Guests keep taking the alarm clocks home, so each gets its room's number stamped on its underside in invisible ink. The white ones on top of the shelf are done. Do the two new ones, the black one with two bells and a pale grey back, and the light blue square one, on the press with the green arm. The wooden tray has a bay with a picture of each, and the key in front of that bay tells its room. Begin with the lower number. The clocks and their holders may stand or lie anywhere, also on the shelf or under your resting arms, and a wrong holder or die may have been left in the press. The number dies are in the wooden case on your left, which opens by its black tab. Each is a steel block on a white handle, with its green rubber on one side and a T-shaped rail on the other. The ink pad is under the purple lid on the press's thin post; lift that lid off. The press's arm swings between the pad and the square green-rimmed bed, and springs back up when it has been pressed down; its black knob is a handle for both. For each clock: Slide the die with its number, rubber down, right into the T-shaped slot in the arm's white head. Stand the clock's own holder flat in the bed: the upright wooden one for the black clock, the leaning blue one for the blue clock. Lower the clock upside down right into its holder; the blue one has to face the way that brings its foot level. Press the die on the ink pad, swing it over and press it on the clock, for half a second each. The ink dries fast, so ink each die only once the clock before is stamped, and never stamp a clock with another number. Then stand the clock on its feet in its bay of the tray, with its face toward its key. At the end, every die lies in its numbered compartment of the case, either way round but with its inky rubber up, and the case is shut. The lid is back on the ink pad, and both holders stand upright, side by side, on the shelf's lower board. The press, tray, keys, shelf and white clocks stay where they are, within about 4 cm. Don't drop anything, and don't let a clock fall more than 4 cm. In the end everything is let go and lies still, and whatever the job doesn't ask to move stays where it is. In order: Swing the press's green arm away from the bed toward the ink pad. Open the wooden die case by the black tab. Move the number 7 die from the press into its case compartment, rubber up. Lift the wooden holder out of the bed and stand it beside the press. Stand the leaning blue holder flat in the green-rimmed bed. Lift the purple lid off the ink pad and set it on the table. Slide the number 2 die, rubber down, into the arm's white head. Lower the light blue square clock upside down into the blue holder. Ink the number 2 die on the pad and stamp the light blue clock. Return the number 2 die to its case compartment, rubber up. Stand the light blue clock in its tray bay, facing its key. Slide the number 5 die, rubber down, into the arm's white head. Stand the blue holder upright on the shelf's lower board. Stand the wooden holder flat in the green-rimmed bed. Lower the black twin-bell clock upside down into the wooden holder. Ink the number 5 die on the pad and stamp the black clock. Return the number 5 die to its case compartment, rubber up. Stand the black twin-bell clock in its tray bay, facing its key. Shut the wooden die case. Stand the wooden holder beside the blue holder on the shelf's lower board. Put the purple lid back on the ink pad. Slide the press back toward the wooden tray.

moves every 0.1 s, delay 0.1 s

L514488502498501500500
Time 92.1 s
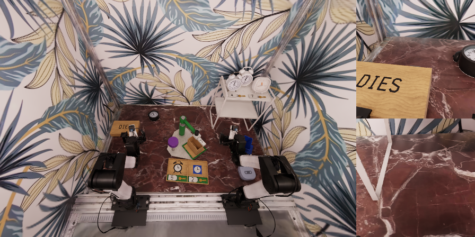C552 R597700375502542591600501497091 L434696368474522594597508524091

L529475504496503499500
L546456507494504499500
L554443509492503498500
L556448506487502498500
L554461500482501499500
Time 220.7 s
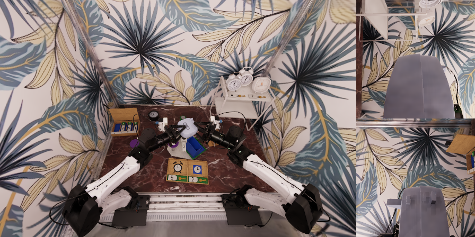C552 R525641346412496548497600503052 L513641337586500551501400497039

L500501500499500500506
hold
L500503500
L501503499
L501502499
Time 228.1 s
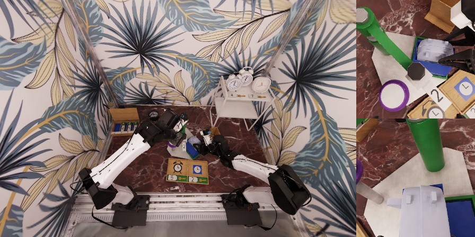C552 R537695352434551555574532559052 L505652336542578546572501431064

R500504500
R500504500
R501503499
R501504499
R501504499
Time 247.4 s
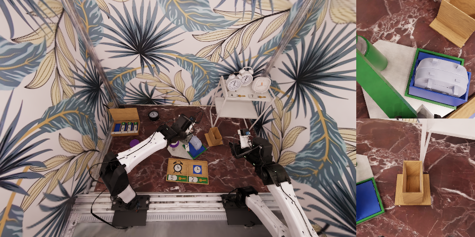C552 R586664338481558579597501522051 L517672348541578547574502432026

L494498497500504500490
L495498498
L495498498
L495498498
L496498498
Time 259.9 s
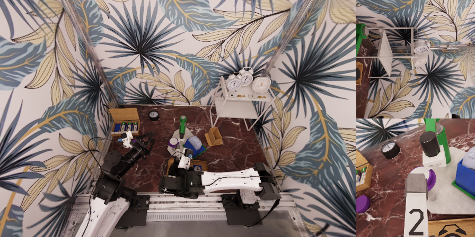C552 R508666317473543586585553500020 L477635322560499580502400498056

R492471508498491543490 L514504503
R495465516499491545490 L528508505
R502461528499491546490 L546513510
R505458534500490547490 L549517518501494499500
R508455539501488548490 L546519526501489499500
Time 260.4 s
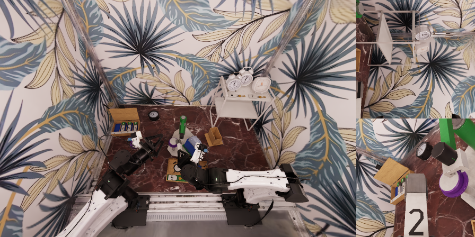C552 R513659325453529583552585500020 L493638321568502573503400500056

R510454540502486548490 L541515528502487497500
R508456534503485543490 L528502530505488496500
R504458526504484539490 L517494530506490494500
R495467509504485529490 L505489521505493494500
R489475496505487519490 L498481510506495493500
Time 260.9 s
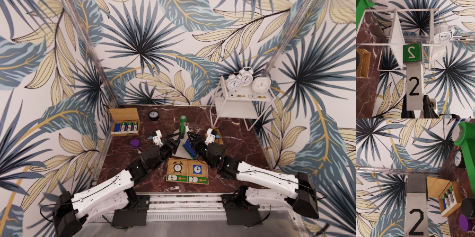C552 R521650344442506581510599499020 L509648331563507578507400504056

R488481490505490512490 L494480504506496494500
R491485490505492509490 L494484503504497495500
R494488492504494507490 L495489502503497497500
R495490493504495506490 L495491502502498498500
R496490494504496505490 L496492501502498498500
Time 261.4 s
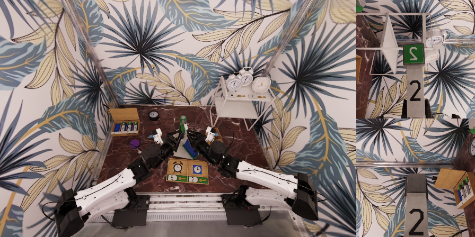C552 R519648342437502577503600501020 L509645332561502579503400500056

R497489496504498505490 L497494500
R498489497503499504490 L498497500
R500492499502499502490
R501497500
L500502500
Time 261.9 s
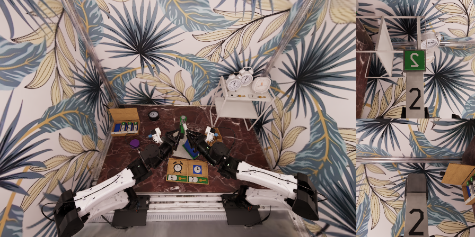C552 R517645341435496575498600504020 L508643333560500580502400499056

R501502502 L500502500
R501502502
R501502502
R500502501 L500502500
R500502501 L501502499
R500502501 L501502499
R500502501 L501502499
R499502500 L501502499
R499502500 L501502499
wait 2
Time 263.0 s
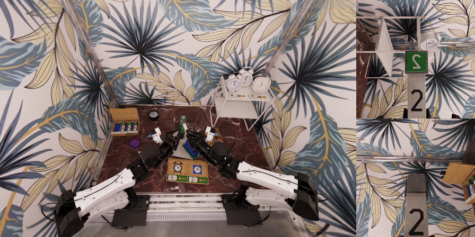C552 R517645341434496575499600504020 L508643333560500580502400499056

hold
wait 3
L505502509
L509502515500499501500
L512501518
L512496518
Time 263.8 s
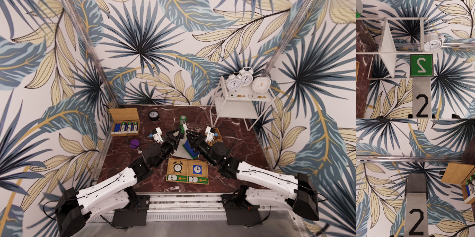C552 R517646341434497575499600504020 L510647336559504581505400501056

L510488514503500497500
L510486511503500497500
L509488509503501497500
L508489509502501498500
L508491509502501498500
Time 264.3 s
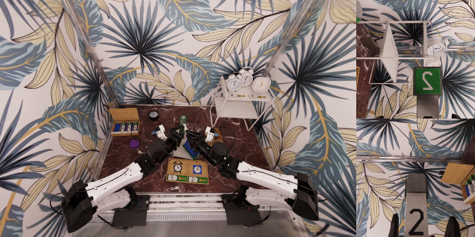C552 R517646341434497575500600504020 L512646341557503582505400500056

L509491509502501498500
L509492508502502498500
L507492506502502498500
L505491504502502498500
L504491502502502498500
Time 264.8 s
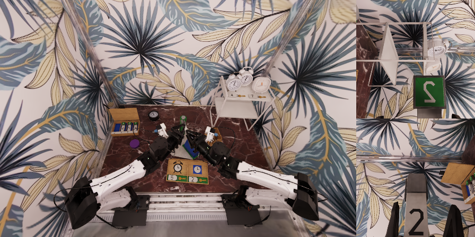C552 R517646341434497575499600504020 L514646342557503582505400500056

L504492502502502498500
L504492502501502498485
L504492502501501498485
L503494501501501498490
L502497500
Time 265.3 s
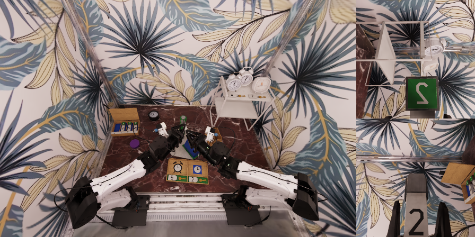C552 R517646341434497575499600504020 L514644343558501581503400499042

hold
hold
L501502500499500500482
L500502500500500500482
L500501500500500500490
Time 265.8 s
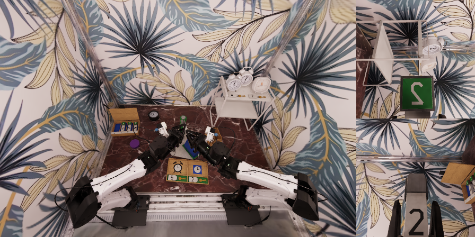C552 R517646341434497575499600504020 L515644343558500581503400498024

hold
hold
hold
L500501500499500500484
L500502500499500500484
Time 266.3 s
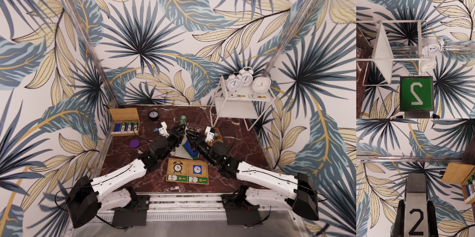C552 R517646341434497575499600504020 L515643343558500581502400498020

L500501500500500500489
L500501500500500500489
L500501500500500500489
hold
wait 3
R500500500500500500514
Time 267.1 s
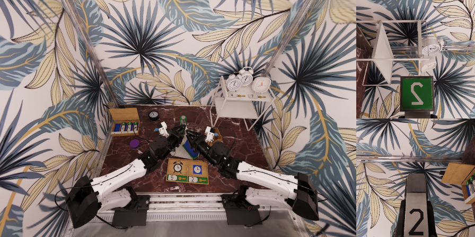C552 R517645341434497575499600504020 L515643343558500581502400498020

R500500500500500500507
hold
R500504500
R500504500
R500504500
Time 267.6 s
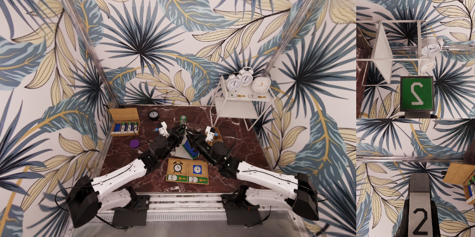C552 R517645341434496575498600504027 L515643343558500581502400498020

R500504500
R500503500500500499519
R500503500500500499519
R500504500499500499511
R500504500
R500504500
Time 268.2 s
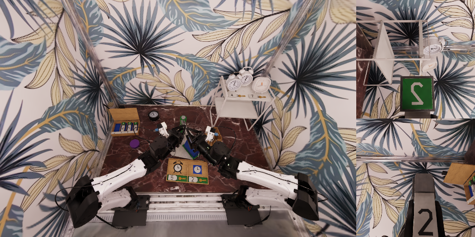C552 R517644341434495575498600504045 L515644343558500581503400499020

R500504500
R511504485
R522504471
R538514465503498491500 L484507508498500508490
R546524468506496482500 L468515515497501517490
R541541486509494470507 L447524525495501527490
R530553499511490462507 L439528526495503534490
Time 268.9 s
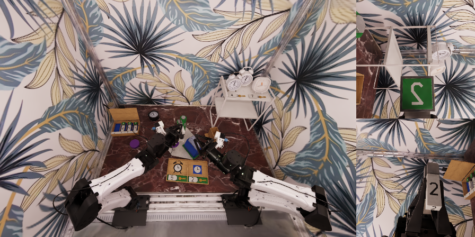C552 R532644331432494573504599512048 L505649349555511583515401503020

R521560506512487456515 L439530525494507538490
R515564503511483454512 L442532523493510540490
R515560498512480455518 L443534522492511540490
R516557497512479456512 L443539523491511540490
R517556497513478457512 L440541522490511539490
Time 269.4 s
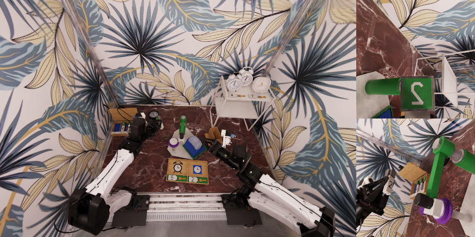C552 R544662338430520568551581528074 L475661363542543580557419514020

R517555497513478458506 L437539522491511538490
R518554497513478458500 L435535522493510537490
R518555498512479459500 L434533523494510536490
R506549503510482468500 L432531523494509534490
R493544509507486477500 L428530525495508533490
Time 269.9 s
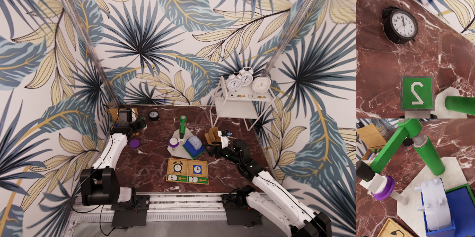C552 R551678341433544560575544550079 L448677373523567570585451518020

R490529506505490487500 L425529525495507532490
R492512504505494494500 L423528525496506531490
R497498501506497498500 L422527525496505530490
R497495501505498500500 L421526524497505528490
R498497499503499500500 L419524525498505526490
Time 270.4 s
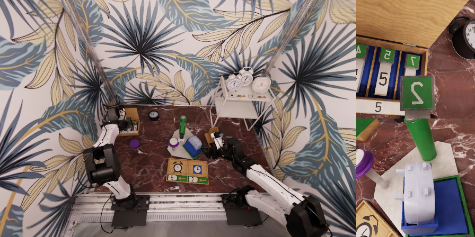C552 R549686343435552555575534557079 L418692381503577563597483517020

R498498499 L417522525499504524490
R499499498 L428523524500504520490
L440524523501504516490
R500502499 L464526520501504511490
R500502499 L480526520502503508490
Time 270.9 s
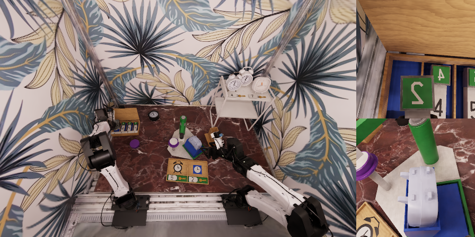C552 R549685343434550556574533558079 L392707387490579560599502514020

L491514515503502506490
L493503513503501504490
L495497509503500504490
L496498507502500503490
L496499506
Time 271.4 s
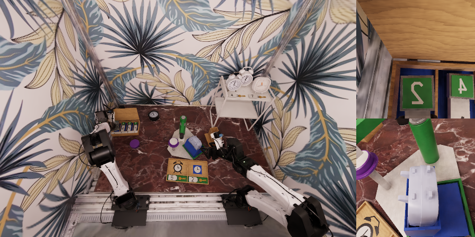C552 R549685343434550556574533558079 L391709389489578562599504513020

L496500505
L497500504
L498500503
L498500503
L498498503
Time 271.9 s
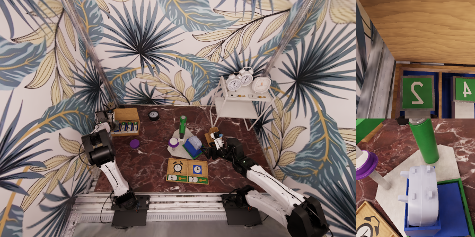C552 R549685343434550556574533558079 L390710390487578562599506513020

L499498502
hold
hold
hold
R495505506 L502502499
R489509511 L503504498500499500490
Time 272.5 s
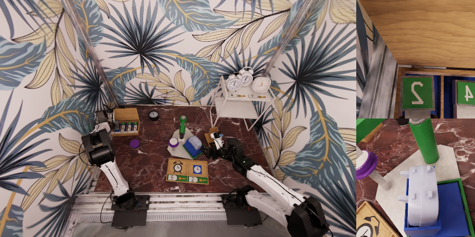C552 R548686343434551555574533558079 L389709390486577562599507513020

R485513517 L503507498
R483510519 L504510498
R484505522503502502500 L505515496
R484500522504503502500 L505518495498500498490
R488494519505503502500 L505518494497499498490
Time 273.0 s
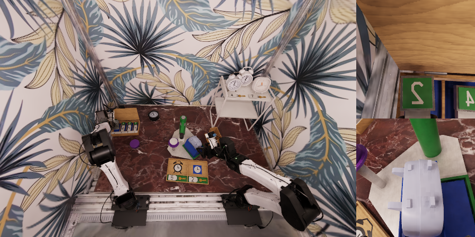C552 R543695347435555553575534557079 L389709391485575564599508514020

R489491519506502503500 L505520494497499498490
R489488519506502503500 L505520494497499498490
R489489518505501503500 L505519494498500498490
R490489516504501503500 L505519494498500498490
R491489515504501503500 L505518494498500498490
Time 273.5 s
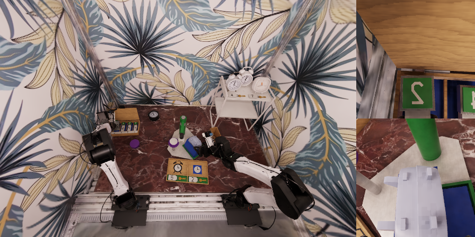C552 R540697351435554554575533557079 L389713391485576563599508514020

R491491514504501502500 L505517494498500498490
R492490512504501502500 L505518494498500498490
R494489510504501502500 L505519494498500498490
R495488510503501502500 L505517494498500498490
R496488509503501502500 L505514494498500498490
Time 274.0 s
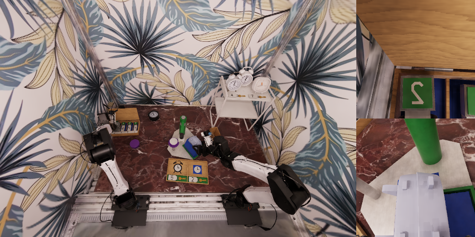C552 R539697352435553555575533557079 L389716392485576563599508514020

R496489508503500502500 L505511494498500498490
R496490508502500502500 L505510494498500498490
R497492507 L505511493497500498490
R498495504 L505510494498500498490
R500498502 L504506496
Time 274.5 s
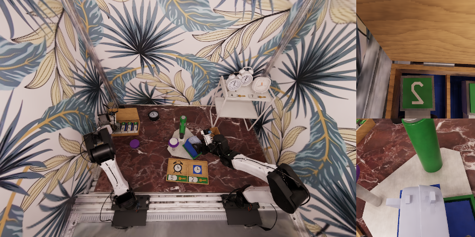C552 R538694354435551556575533557079 L389718390485577563599508514020

L503504498
hold
hold
R500500500500500500460
R500500499500500500460
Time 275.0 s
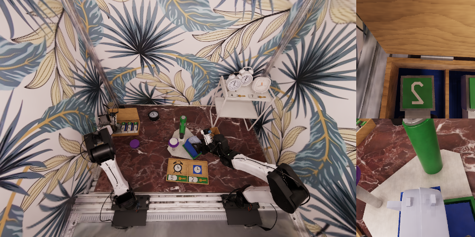C552 R538694354435551556575533557061 L390718390486577562599507514020

R500501500500500500477
R501501500500500500486
R500501500500500500486
R500500499500500500486
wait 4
R503492502 L501500500499500499514
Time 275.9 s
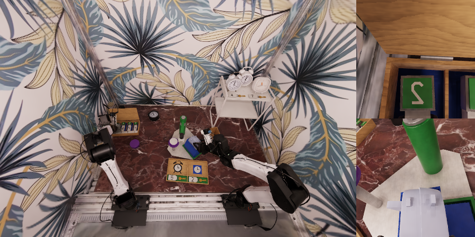C552 R538694354435551556575533557052 L390718390486577562599507514020

R506483504 L500500500499500499510
R508474505 L500488499499500500508
R510467506 L499477498
R510464505 L510462492503504501500
R509466504 L521446487508509502500
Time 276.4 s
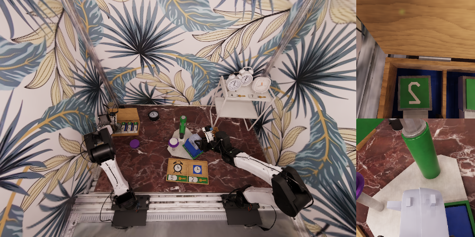C552 R540687356435550557575534556052 L391717390487578562599506514029

R510465503 L539433478516517505500
R511463503 L552426474523524508500
R512459503 L561429473528529510506
R512456502 L563431475532532511506
R503449495492499505490 L564432476534533512511
